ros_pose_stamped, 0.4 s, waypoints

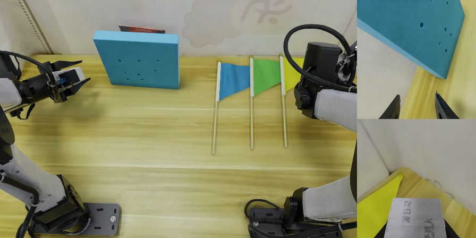R 343 -382 93, 53 -68 -51, -77 -64 5, 50. L 355 274 91, 66 -67 -35, -68 -34 -65, 42. Camera -83 -1 720, 44 3 -90, 3 -100 -2
right_pose: {position: {x: 0.3433, y: -0.3819, z: 0.0927}, orientation: {x: 0.791, y: -0.358, z: 0.438, w: 0.232}}
right_gripper: {position: 0.0504}
left_pose: {position: {x: 0.3548, y: 0.2741, z: 0.0914}, orientation: {x: 0.586, y: -0.575, z: 0.571, w: 0.009}}
left_gripper: {position: 0.0421}

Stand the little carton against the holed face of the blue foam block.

right_pose: {position: {x: 0.3276, y: -0.2106, z: 0.1081}, orientation: {x: 0.819, y: -0.248, z: 0.494, w: 0.155}}
right_gripper: {position: 0.0340}
left_gripper: {position: 0.0417}
